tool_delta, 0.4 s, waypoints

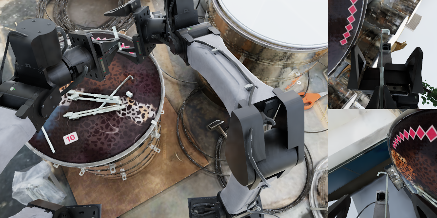R -115 468 395, -93 30 21, 16 85 -49, 92. L -107 440 342, 60 36 72, -15 -83 54, 6. Camera 1038, 1 93 37, 100 -1 0

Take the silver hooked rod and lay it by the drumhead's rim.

R500500500 L497509497496499503494
